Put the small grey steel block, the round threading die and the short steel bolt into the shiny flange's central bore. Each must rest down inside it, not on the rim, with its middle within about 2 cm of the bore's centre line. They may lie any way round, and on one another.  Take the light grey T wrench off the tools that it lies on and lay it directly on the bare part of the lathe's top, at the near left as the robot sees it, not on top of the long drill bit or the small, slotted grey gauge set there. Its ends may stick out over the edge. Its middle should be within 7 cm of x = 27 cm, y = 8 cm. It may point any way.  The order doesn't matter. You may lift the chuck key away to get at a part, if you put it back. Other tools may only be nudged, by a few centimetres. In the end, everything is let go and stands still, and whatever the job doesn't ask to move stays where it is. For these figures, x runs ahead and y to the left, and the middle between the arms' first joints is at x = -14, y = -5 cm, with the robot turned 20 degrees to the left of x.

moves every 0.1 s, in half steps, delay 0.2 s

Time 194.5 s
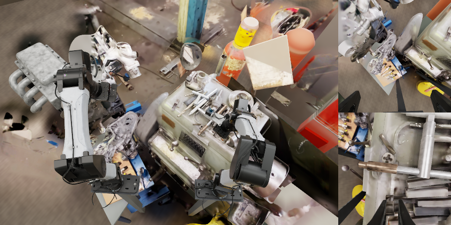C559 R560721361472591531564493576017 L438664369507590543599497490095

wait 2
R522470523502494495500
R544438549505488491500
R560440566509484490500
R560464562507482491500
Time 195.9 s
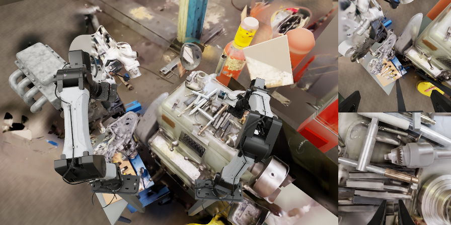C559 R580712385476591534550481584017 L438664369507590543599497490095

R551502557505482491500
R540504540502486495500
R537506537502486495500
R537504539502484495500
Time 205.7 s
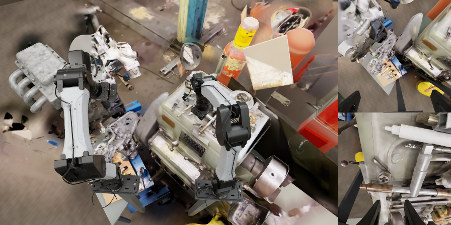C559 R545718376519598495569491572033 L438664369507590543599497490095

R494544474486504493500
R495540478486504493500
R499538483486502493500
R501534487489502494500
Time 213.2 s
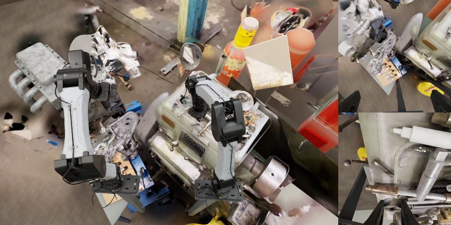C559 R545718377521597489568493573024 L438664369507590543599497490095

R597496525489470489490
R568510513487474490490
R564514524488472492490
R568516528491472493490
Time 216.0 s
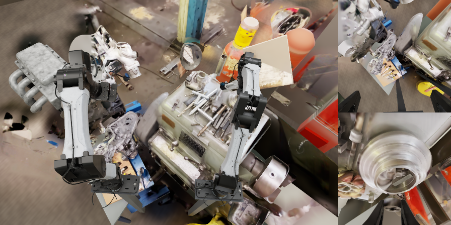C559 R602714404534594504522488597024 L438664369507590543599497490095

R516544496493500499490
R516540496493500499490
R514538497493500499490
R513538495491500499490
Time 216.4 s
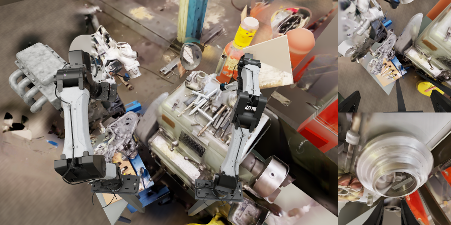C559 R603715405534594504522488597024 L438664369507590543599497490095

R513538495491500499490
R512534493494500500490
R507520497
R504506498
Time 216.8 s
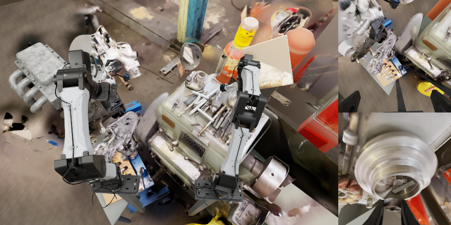C559 R604719404534594502522491597024 L438664369507590543599497490095

R500496504
R499498503
hold
hold
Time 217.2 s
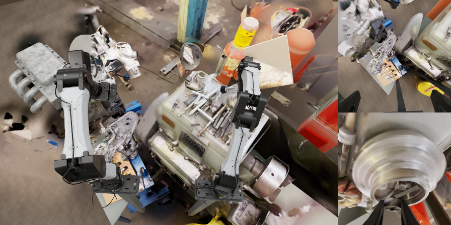C559 R605720404534594501522491597024 L438664369507590543599497490095

R499498498500500500514
R499496498500500500506
R499496498500500500505
R499496498
R499468498
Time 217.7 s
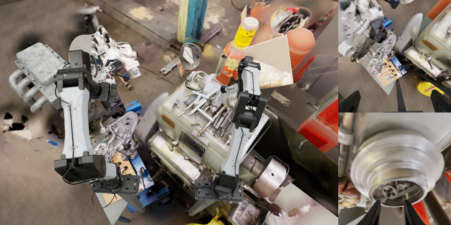C559 R605720404534594502522490597030 L438664369507590543599497490095

R500440500
R500442500
R498466496
R494500485490500502500
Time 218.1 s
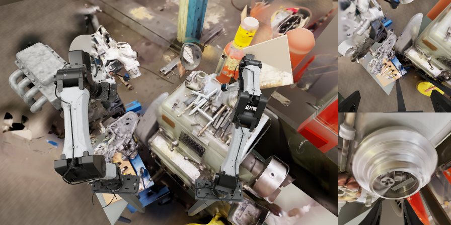C559 R605712406535593505521486597030 L438664369507590543599497490095

R495506489492500501500
R498504494
R501504497
hold
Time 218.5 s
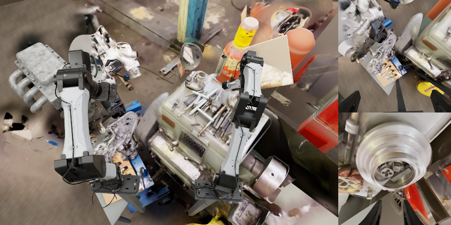C559 R605712404535594502522490597030 L438664369507590543599497490095

hold
hold
hold
hold
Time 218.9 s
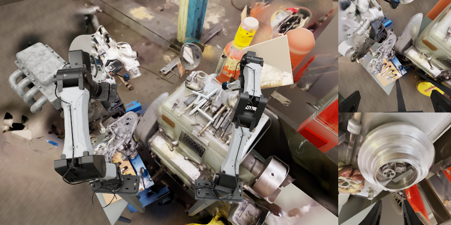C559 R605713404535594501522491597030 L438664369507590543599497490095

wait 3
R481490501503504501500
R464482502503508503500
R449476502509522507500
R440472501515534511500
R438476497519544514500
R440472496521550515500
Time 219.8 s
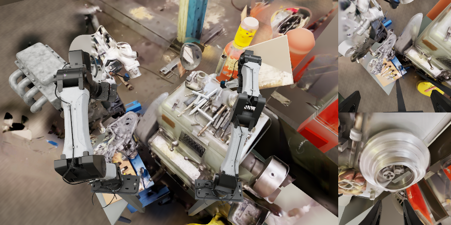C559 R600711405534594501528488595030 L438664369507590543599497490095

R438470495524552516500
R432466493526552515500
R431464494528552516500
R433460499532554515500
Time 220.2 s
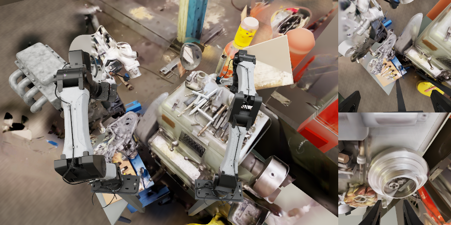C559 R592712405529596500552484584030 L438664369507590543599497490095

R435464505534554514500
R436470507535554516500
R437476509533554517500
R437478511533554517500
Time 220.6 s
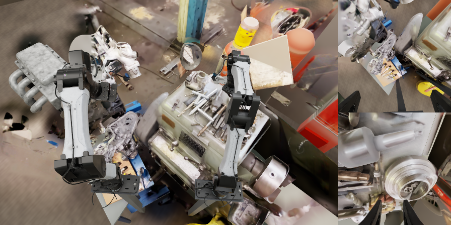C559 R583711405525597503571479567030 L438664369507590543599497490095

R438476512535554516500
R435478511535554516500
R435476511535554516500
R436474513537556517500
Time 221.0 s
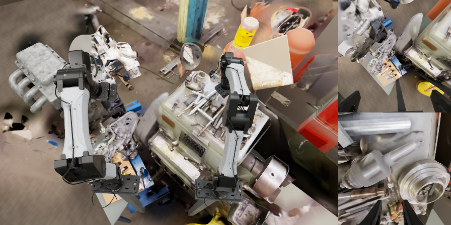C559 R576712405522597506586477546030 L438664369507590543599497490095

R439476514537556517500
R441476513537556517500
R440476516537556517500
R440476516537554517500
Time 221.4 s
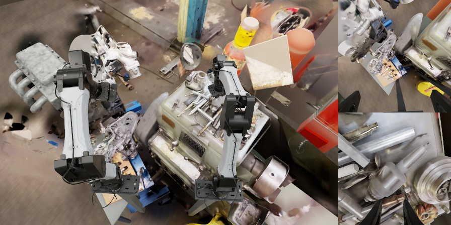C559 R568713405520597512595478520030 L438664369507590543599497490095

R441476515537554517500
R441476515537554517500
R444476516537556517500
R447478517537556515500
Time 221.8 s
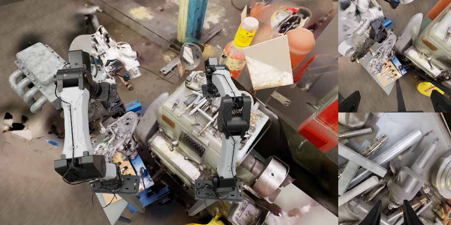C559 R561714405519597517598482498030 L438664369507590543599497490095

R451480518536556513500
R458482519536552513500
R469478519531544511500
R477478518527534508500
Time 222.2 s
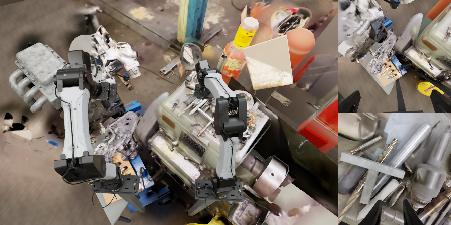C559 R552717406519596522595488471030 L438664369507590543599497490095

R482478520525528507500
R485482517521522504500
R484488513519518503500
R486492512517516504500
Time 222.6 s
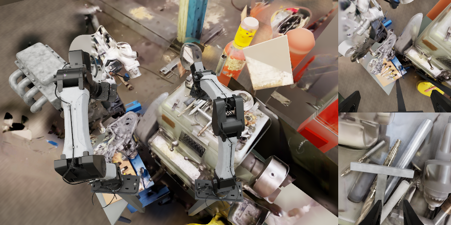C559 R550717408519594527591493459030 L438664369507590543599497490095

R485496511514514503500
R486498512514514503500
R489498509512510502500
R492498507509508501500
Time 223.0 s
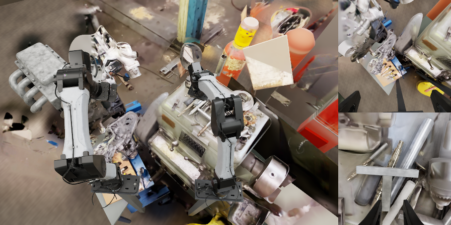C559 R548717408519594529588496453030 L438664369507590543599497490095

R497500503506506500500
R499500503506504500500
R499500503506502500500
R497500503506502500500
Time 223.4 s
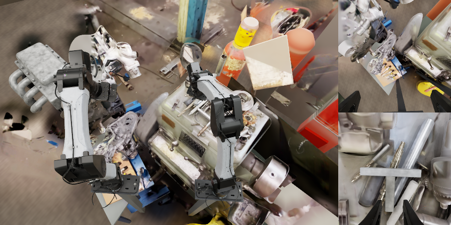C559 R548716409520593530588497452030 L438664369507590543599497490095

R497496503506502500500
R498490505506502500500
R500490504
R501490502
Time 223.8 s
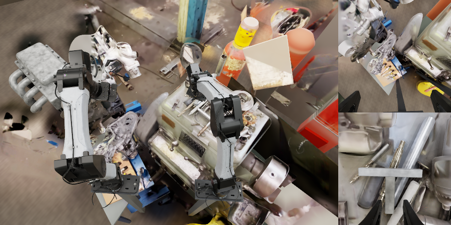C559 R548718409520593531587497451030 L438664369507590543599497490095

R500490500
R500492500
R500492500
R502506506
R506518508
R507528512
R510532513
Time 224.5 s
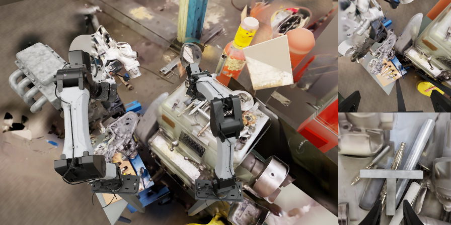C559 R548718410520592533587498451030 L438664369507590543599497490095

R507530512
R506536510
R509542507496498500500
R511550506493498499500
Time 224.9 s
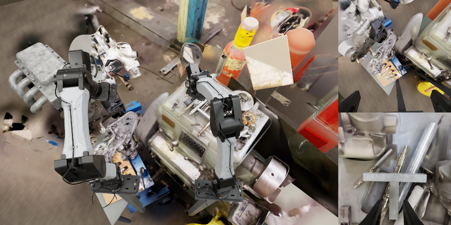C559 R547718411520591536587500450030 L438664369507590543599497490095

R511554506491498499500
R512554508491498499500
R509546505491498499500
R506538504493496499500
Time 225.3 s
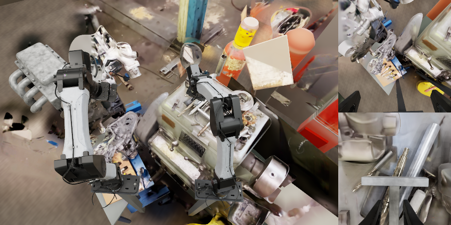C559 R548721412520591535587500450030 L438664369507590543599497490095

R505534502493496499500
R504532500493496499500
R504534500491496499500
R504534498491498499500
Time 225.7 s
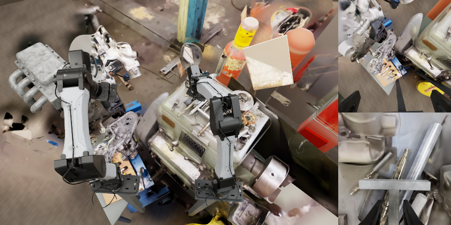C559 R548721413520591536587500450030 L438664369507590543599497490095

R504530498493498499500
R502516499
hold
R499496503
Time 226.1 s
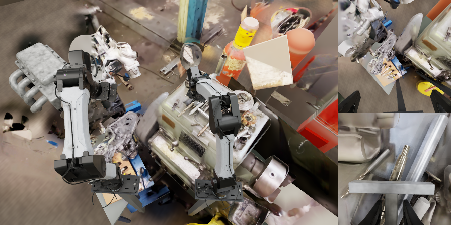C559 R549726412521592532587497451030 L438664369507590543599497490095

hold
hold
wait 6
R498498501501500502470
R498498501501500502470
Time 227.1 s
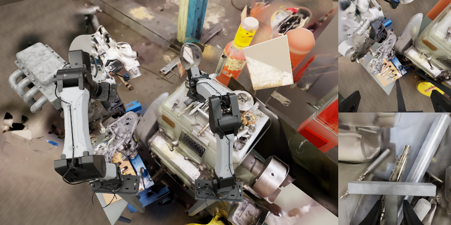C559 R549726412521592532587498451030 L438664369507590543599497490095

R500498500500500500485
R500498500500500500485
R500498500500500500485
R502468504
R503438507
R503440507
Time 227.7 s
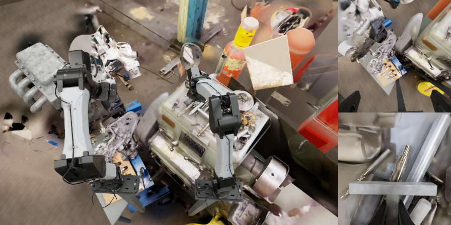C559 R549726412520593532587498451016 L438664369507590543599497490095

R504458505
R505482491
R505488491
R503486497
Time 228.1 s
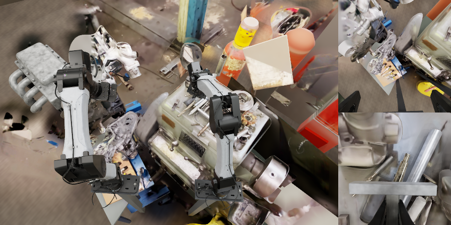C559 R549720414520593532587498451016 L438664369507590543599497490095

R502484499
R501484502
R501484502
R502484504
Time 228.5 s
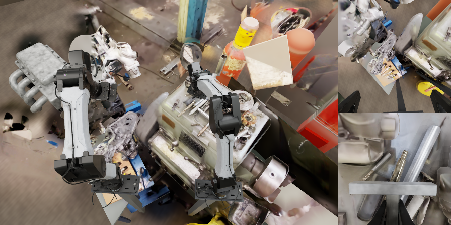C559 R549720413520593530587497451016 L438664369507590543599497490095

R502484504
R502484504
R502490504
R501496502
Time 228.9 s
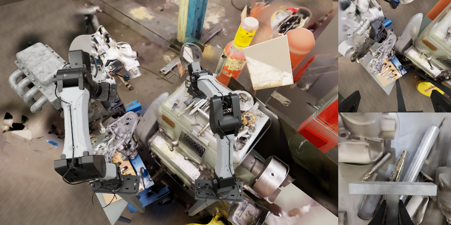C559 R549719413520593532587498452016 L438664369507590543599497490095

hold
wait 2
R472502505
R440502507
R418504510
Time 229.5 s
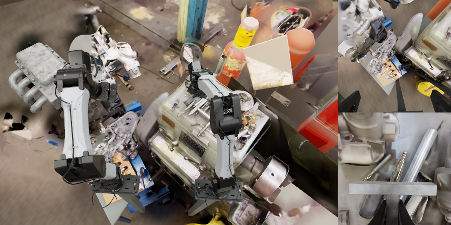C559 R548717414520592533587498451016 L438664369507590543599497490095

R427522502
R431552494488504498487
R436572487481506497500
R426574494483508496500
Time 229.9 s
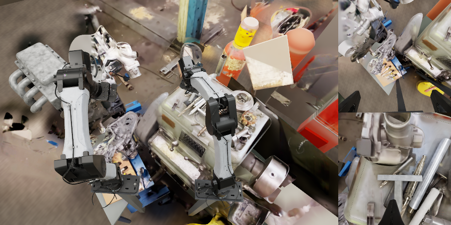C559 R536710417518590540589503454000 L438664369507590543599497490095

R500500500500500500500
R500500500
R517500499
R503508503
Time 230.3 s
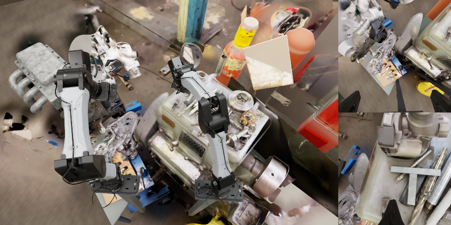C559 R531711418519590540588502453000 L438664369507590543599497490095

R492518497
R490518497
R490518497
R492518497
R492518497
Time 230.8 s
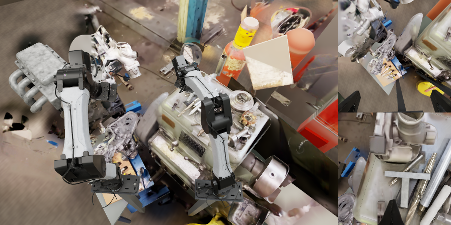C559 R532710419519590540588503452000 L438664369507590543599497490095

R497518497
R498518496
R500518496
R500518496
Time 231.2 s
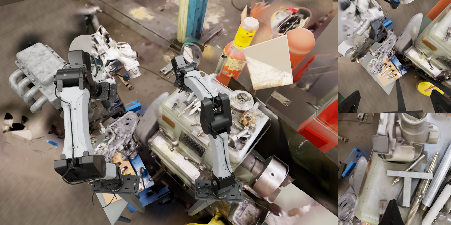C559 R531710419518589541588503453000 L438664369507590543599497490095

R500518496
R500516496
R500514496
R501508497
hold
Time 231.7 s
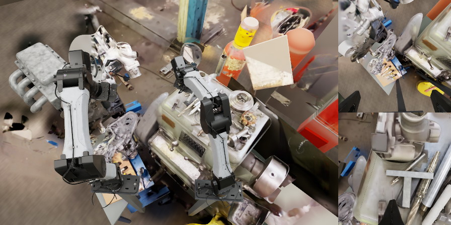C559 R531712419519590539588502453000 L438664369507590543599497490095

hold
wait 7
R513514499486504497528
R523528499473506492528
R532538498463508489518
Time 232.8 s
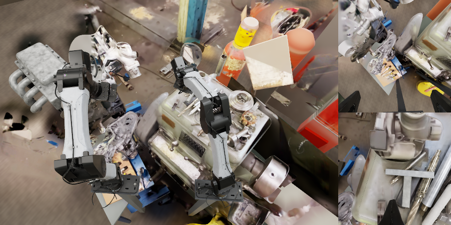C559 R531713418519591538588502453010 L438664369507590543599497490095

R543544484455510486500
R545542473453510487500
R539536469456510488500
R532530463461508488500
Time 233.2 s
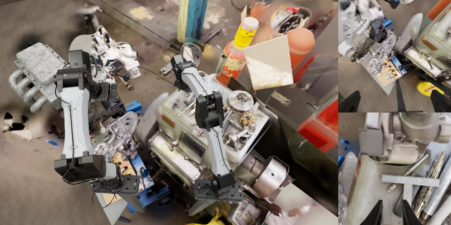C559 R535721423524595522586489451028 L438664369507590543599497490095

R526524459468506491500
R526520453473504492500
R523512460481504495500
R519506477490504496500
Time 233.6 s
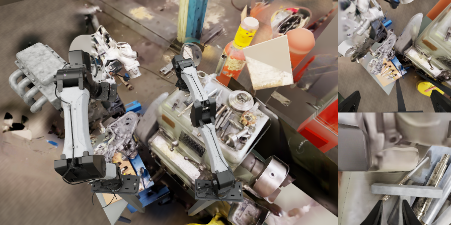C559 R537727421528596510585480451028 L438664369507590543599497490095

R516508487495504498500
R516512491
R518518491
R518518491495504498500
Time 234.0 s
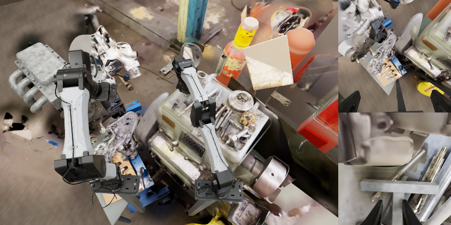C559 R538727420528596509585480451028 L438664369507590543599497490095

R517516493495504498500
R516516491493504499500
R517518489492504497500
R517518489492504497500
